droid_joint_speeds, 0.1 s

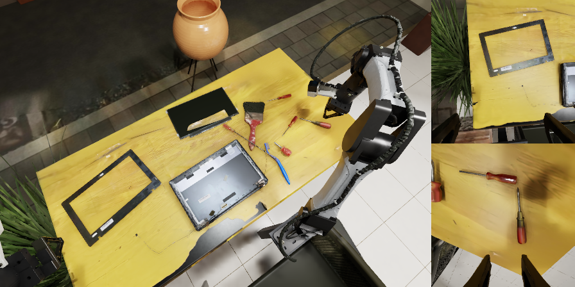R joints -52 122 110 -82 -6 -80, 254 -589 124, 4 11 -99, 47 -88 -8, 36. L joints 7 79 94 -80 8 6, 293 297 295, 43 -9 -90, -5 -100 8, 93. Camera 117 -23 792, 34 -22 -91, -54 -84 0

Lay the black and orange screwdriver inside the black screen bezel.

[-0.09, -0.06, -0.76, 1.04, 0.17, -0.34, 0.54, 0.00, 0.00, 0.00, 0.00, 0.00, 0.00, 0.00]
